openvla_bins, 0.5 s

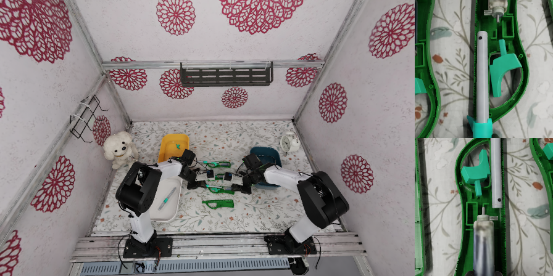R 132 255 890, -57 51 64, 8 -74 67, 14. L -16 246 914, 61 55 57, -8 76 -65, 12. Camera 880, 0 -64 -77

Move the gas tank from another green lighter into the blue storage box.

130 122 120 127 130 128 0 128 128 128 128 128 128 18
